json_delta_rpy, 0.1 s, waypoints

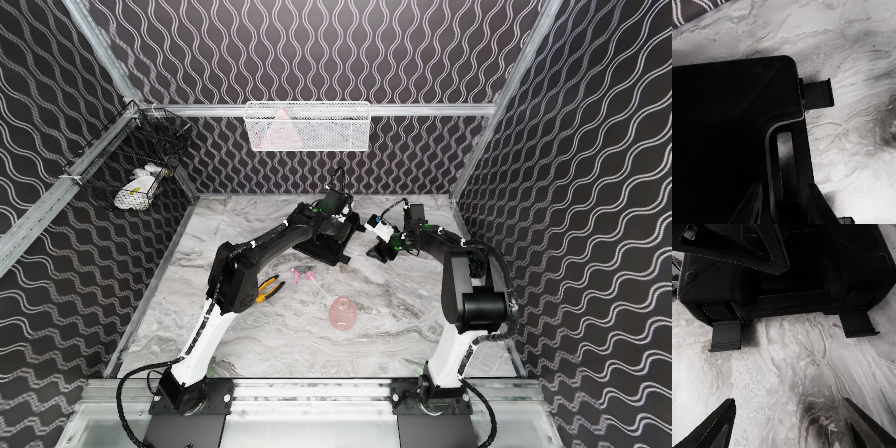R 428 -196 79, 36 59 -72, 85 -53 -2, 74. L 487 -80 97, 50 -32 -81, -54 -84 0, 33. Camera -56 -62 799, 63 0 -78, 0 -100 0

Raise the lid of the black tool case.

{"right": {"position": {"x": -0.8, "y": -10.4, "z": 6.5}, "rotation": {"roll": 0.9, "pitch": -0.7, "yaw": 1.6}, "grip": 0.81}, "left": {"position": {"x": -2.9, "y": -8.9, "z": -1.2}, "rotation": {"roll": -0.1, "pitch": -0.5, "yaw": 3.5}}}
